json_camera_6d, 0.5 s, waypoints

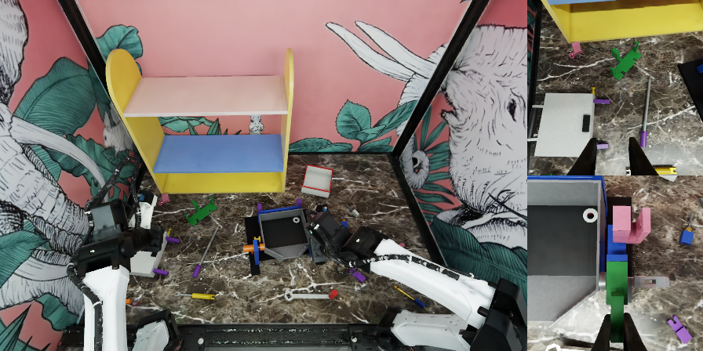R 173 208 788, -7 17 98, 99 -12 9, 9. L -298 152 729, 6 -1 100, 100 8 -6, 28. Camera 878, 0 -64 -77
{"right": {"position": [0.173, 0.208, 0.788], "rotation": [-0.135, -0.978, 0.158, 0.988, -0.121, 0.093], "gripper": 0.009}, "left": {"position": [-0.298, 0.152, 0.729], "rotation": [0.075, -0.997, -0.010, 0.995, 0.076, -0.064], "gripper": 0.028}}

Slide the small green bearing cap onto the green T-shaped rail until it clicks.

{"right": {"position": [0.171, 0.208, 0.788], "rotation": [-0.138, -0.977, 0.160, 0.988, -0.124, 0.092], "gripper": 0.024}, "left": {"position": [-0.298, 0.152, 0.729], "rotation": [0.075, -0.997, -0.010, 0.995, 0.076, -0.063], "gripper": 0.027}}
